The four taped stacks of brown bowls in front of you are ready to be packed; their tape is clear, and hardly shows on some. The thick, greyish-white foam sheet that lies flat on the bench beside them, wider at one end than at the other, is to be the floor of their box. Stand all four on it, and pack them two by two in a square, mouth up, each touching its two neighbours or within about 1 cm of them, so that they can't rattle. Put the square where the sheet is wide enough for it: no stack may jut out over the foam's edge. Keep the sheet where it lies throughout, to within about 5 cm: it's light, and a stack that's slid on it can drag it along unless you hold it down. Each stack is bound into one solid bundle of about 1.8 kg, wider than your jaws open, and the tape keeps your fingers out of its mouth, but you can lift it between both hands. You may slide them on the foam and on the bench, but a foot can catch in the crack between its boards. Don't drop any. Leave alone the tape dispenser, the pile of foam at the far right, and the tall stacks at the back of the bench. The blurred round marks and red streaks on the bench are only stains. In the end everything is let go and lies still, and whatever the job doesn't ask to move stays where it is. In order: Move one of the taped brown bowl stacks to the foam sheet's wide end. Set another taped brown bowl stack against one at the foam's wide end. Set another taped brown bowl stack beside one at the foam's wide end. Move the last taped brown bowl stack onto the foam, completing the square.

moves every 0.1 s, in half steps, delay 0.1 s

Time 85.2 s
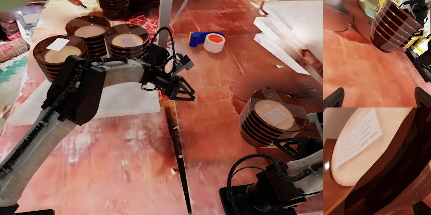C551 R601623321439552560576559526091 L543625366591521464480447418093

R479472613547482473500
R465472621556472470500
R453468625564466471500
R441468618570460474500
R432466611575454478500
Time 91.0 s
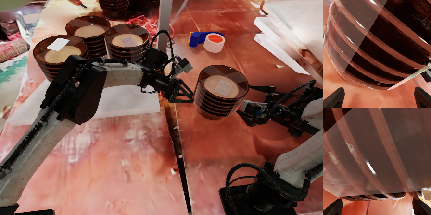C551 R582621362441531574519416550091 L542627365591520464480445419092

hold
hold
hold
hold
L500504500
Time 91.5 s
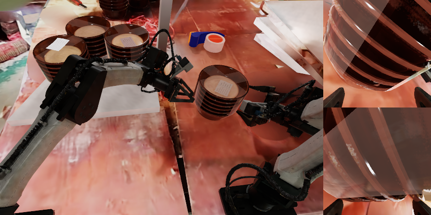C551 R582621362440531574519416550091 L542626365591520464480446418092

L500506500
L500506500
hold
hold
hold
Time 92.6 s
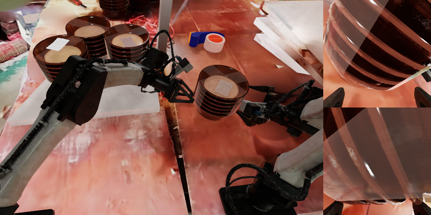C551 R581621362439530573518415550091 L543627365591520464480446418092

R491516505 L519488501507492505500
R473514496498496508500 L532482492508496502500
R456510485496490514500 L545478478509500500500
R436500473498478522500 L557450463514506492500
R419484464500468530500 L567422451520514482500
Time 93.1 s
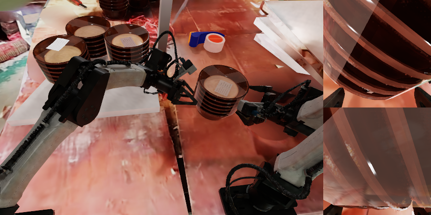C551 R581622364440530574518415549091 L545628364591522464480447418092

R408466456505458536500 L573374434530524468500
R397448451513448541500 L580326412540536456500
R398422450515444542500 L574284406546540446500
R396400449520440542500 L570242401552544440500
R396380449518440542500 L566226399552544440500
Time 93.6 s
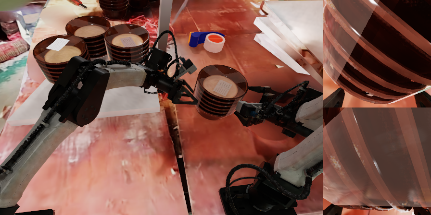C551 R580622363440530574518415549091 L545628365591523466482447417092

R397362451520440542500 L566210399552544440500
R401350455522440541500 L565198397555542441500
R402346457523440540500 L564194395556538443500
R397358455523438540500 L558206392557536442500
R393372453525436539500 L552218389557536442500
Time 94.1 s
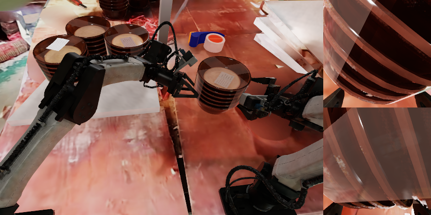C551 R579613363440530574515414548091 L545620365591520465479448417093

R381392448523432540500 L537240387557534445500
R373404445524430537500 L528254387558532444500
R362410442526426536500 L515264388560530443500
R358412438527426533500 L507272390562528442500
R352414436529424532500 L497280393565524443500
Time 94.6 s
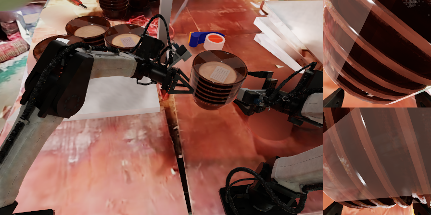C551 R574607363435528571514413547091 L539614364593520468482448416093

R350414435528422531500 L493284397565522443500
R344414438529422528500 L485290404567518446500
R344414441528422523500 L482296412569516447500
R340418443527420524500 L474304418569512452500
R337422445524420524500 L472314427570506453500
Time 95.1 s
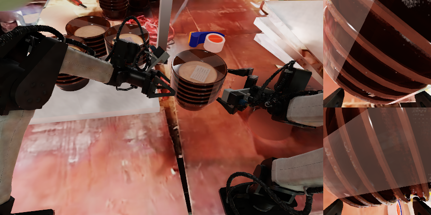C551 R556605362423522560509411545091 L522613360596517479491448415093

R331424447524418524500 L465320435570502458500
R327418452526416523500 L463320447574496460500
R320406460527412522500 L459312465579490465500
R316398465530410522500 L454308482584484466500
R314394461529408525500 L456306494586482470500
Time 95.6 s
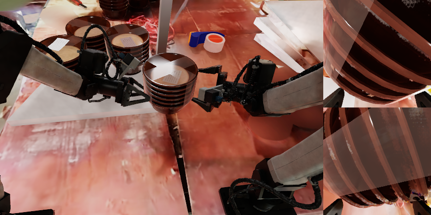C551 R536608363413523543502414550091 L503615355598518493504444418093

R314400454525408525500 L459312499586480474500
R324404447522410524500 L468316504585482477500
R330406437519410524500 L477318508584482480500
R344408429519414524500 L491322509588488482500
R355412419519414526500 L498326510589492484500
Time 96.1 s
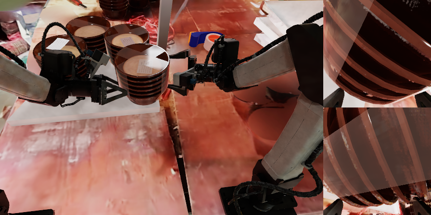C551 R513605374405523522490412547091 L482612358596520519527447420093

R369420407519418526500 L513336507591498483500
R377428398518420529500 L521342505591504483500
R390434388516424530500 L532348501589508484500
R399438384514426531500 L537354501589512484500
R406436380514428531500 L541354501589516484500
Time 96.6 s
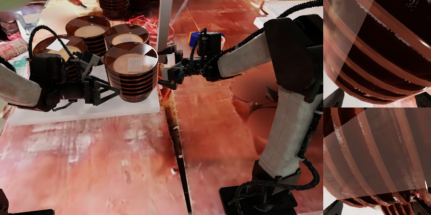C551 R505607379404524515485412545091 L476614360593522530537448423093

R409436381514430531500 L545354503589518484500
R412444382508432528500 L544364506581516486500
R416454382503436523500 L544376506572514486500
R426472395496446518500 L540400506558510489500
R437488411493456513500 L533424507546506493500
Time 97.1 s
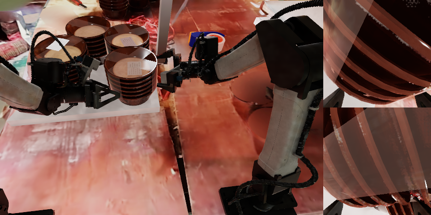C551 R504611379404525513484413547091 L476618359592524531539446425093

R455502438490470507500 L523448506532502496500
R472512465492486502500 L514470504521498500500
R488516482493492499500 L504482495514498501500
R504522500491500496500 L494492489505496502500
R515512510495500498500 L483486484504494500500
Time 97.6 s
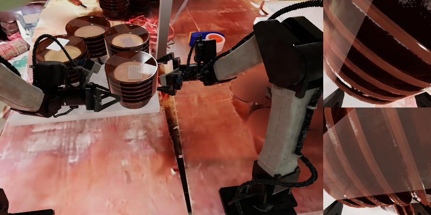C551 R504614378405527512482416551091 L476620358592525530539447425093

R524504524497502499500 L472480481504492500500
R520504521 L474478482506494499500
R517506518 L480476488506494499500
R510512510 L486476491507496501500
R505512509 L491476491507498501500
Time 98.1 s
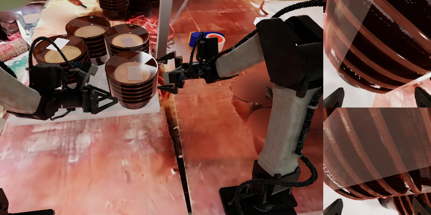C551 R506614379404527511482416552091 L474621357592525531540446426093

R506512511 L491476491507498501500
R506510511 L491476491507496501500
R506510511 L493480495506496499500
R505510509 L495488498
R502506508 L496496502
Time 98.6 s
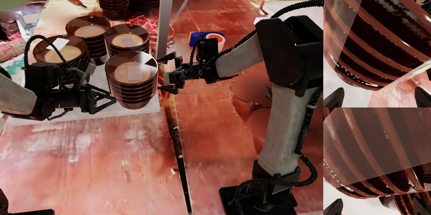C551 R506615380405528511482417552091 L473618355591525532540447425093

R500502504 L497496504
L500494504
L500494504
L500494504
L499496503
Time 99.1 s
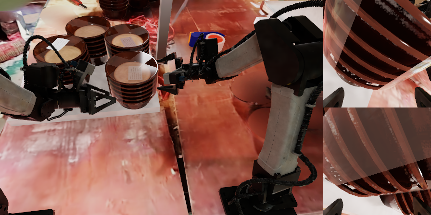C551 R507615380405528511482417553091 L473618355591524532541448425093

hold
hold
hold
hold
hold
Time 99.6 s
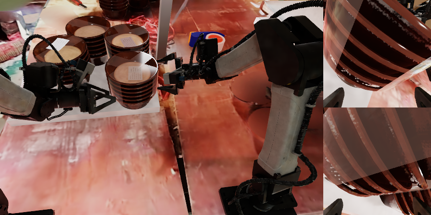C551 R507615380405528511482417553091 L473617355591524533540448425093

R509496500489508506500 L494502492
R518494500476514510500 L487502484496500502500
R526498481455522517500 L479498470495502503500
R529502462437528522500 L477492460492502502500
R522496448428528527500 L477486440490506503500
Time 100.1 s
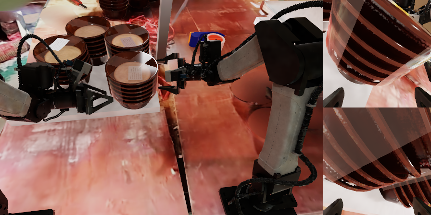C551 R508615381404526515488420559091 L471617354591524534542448426093

R512472446430528531500 L480480424489510501500
R508454451434530533495 L484474415488512499500
R506450452436530537495 L487472412487512498500
R500456453436530537495 L488474414487510498500
R494464451434530538500 L488474418486510496500
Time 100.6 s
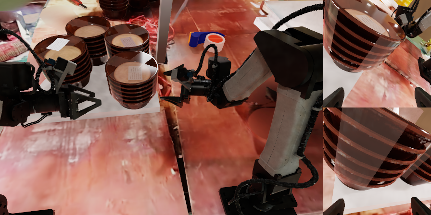C551 R513618371405521522512457589087 L466608344590525536544450426093

R485466458441528534500 L491478428488508495500
R480466467451524531500 L493482436488508495500
R476470476466518525500 L495490448491508496500
R476478476475512518500 L497492461494508497500
R477486487485508510500 L502502470492508498500
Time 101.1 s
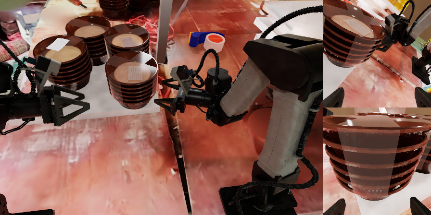C551 R509617363406515530530497595085 L462599334590524537544452424093

R477494494489506506500 L506508477491508496500
R479498502495508503500 L506510481491508496500
R478498510496508502500 L507510483491508496500
R475492513500508504500 L505508484491508496500
R474486511503508505500 L505508484491508496500
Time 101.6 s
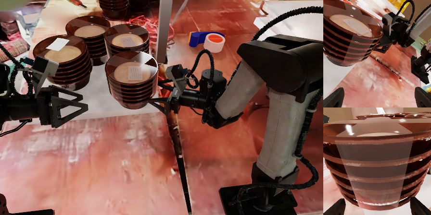C551 R505617362406514531532503595085 L462599333590525537544452424093

R467482511504510507500 L504508486494506497500
R454478516505512509500 L502506492496504497500
R437478522505516509500 L503504496
R426478526504518512500 L501506497
R419478530504520512500 L500506500
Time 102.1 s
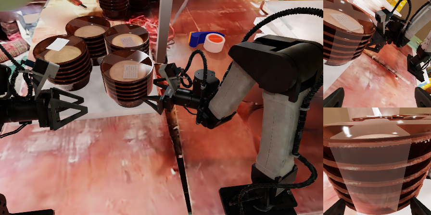C551 R499616364407513536536503593085 L462599330591524534541449424093

R416480529503520510500 L500506500
R422482528503518510500 L500504500
R428484527502516508500
R441484529501516506500
R500500500500500500500 L500500500
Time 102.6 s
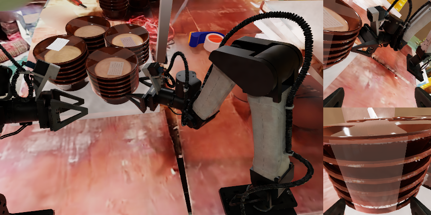C551 R488617367409511540540503591085 L462600330591524533541448425093

R500500500
R517502498
R512502496
R512502496
R512502496
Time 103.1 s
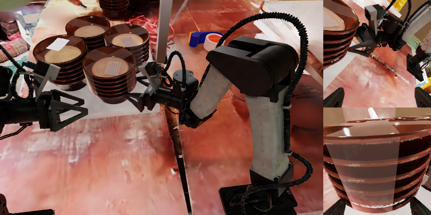C551 R486617367409510539540504592085 L462600330591524533541448425093

R507500496
R503500496500502496500
R499496503501504497500
R498492508502508499500
R491484514505510502500
R485480519506512503500
R479480525506514503500
R473480526505516504500
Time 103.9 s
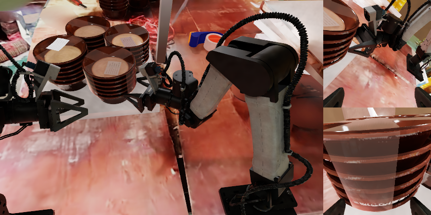C551 R486617367409512540540504591085 L462600330591524533541448425093

R468480526505516504500
R469482528505516504500
R476482527505514504500
R478482523505512504500
R484482520505510504500
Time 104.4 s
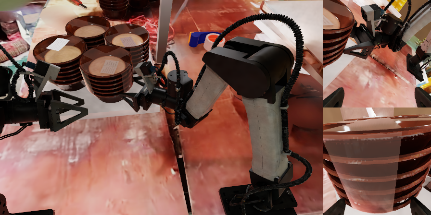C551 R483617367410511541542504591085 L462600330591524533541448425093

R484480522506510506500
R495482512507508505500
R505486504506506503500
R517486498506506503500
R529486491506506503500
R526486489506504503500
R520480494507504505500
R509468500511502508500
